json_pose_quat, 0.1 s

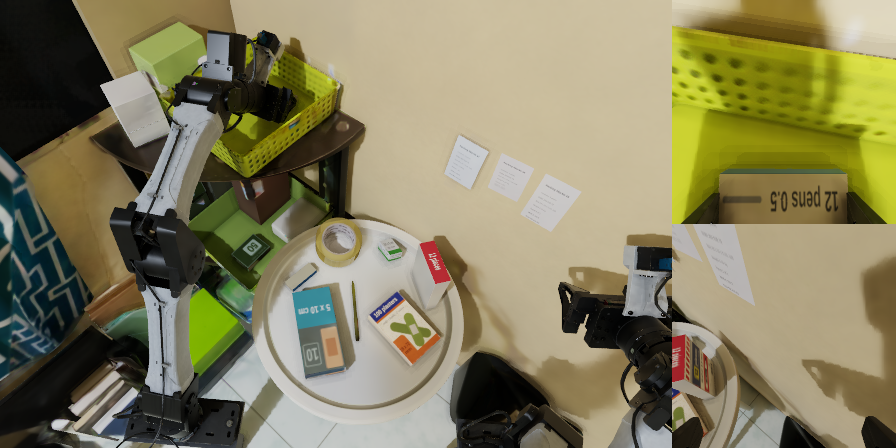R 188 -347 394, 83 2 -55, 2 -100 0, 95. L 588 194 376, 72 -33 -60, -42 -91 0, 74. Camera -83 31 960, 53 3 -84, 7 -100 1
{"right": {"position": [0.188, -0.347, 0.394], "rotation": [0.008, -0.881, -0.009, -0.474], "gripper": 0.095}, "left": {"position": [0.588, 0.194, 0.376], "rotation": [0.095, 0.874, -0.194, 0.435], "gripper": 0.074}}

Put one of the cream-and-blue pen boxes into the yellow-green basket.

{"left": {"position": [0.590, 0.194, 0.370], "rotation": [0.106, 0.871, -0.202, 0.436], "gripper": 0.067}}
